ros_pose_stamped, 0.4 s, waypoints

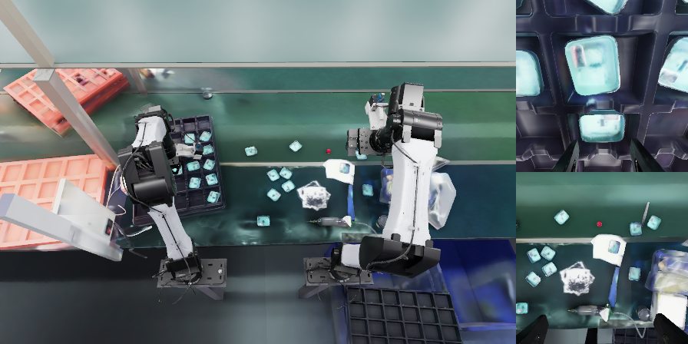R 277 -273 305, 44 1 -90, 0 -100 -1, 95. L 359 320 64, -2 0 -100, -98 -18 2, 47. Camera -150 35 929, 49 -2 -87, -1 -100 1
right_pose: {position: {x: 0.2766, y: -0.2727, z: 0.3048}, orientation: {x: -0.974, y: 0.001, z: -0.226, w: 0.003}}
right_gripper: {position: 0.0946}
left_pose: {position: {x: 0.3590, y: 0.3202, z: 0.0635}, orientation: {x: 0.767, y: -0.642, z: -0.009, w: 0.005}}
left_gripper: {position: 0.0472}

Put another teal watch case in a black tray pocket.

right_pose: {position: {x: 0.2766, y: -0.2727, z: 0.3049}, orientation: {x: -0.974, y: 0.001, z: -0.226, w: 0.003}}
left_pose: {position: {x: 0.2783, y: 0.1827, z: 0.0991}, orientation: {x: 0.745, y: -0.667, z: 0.000, w: 0.001}}
left_gripper: {position: 0.0608}
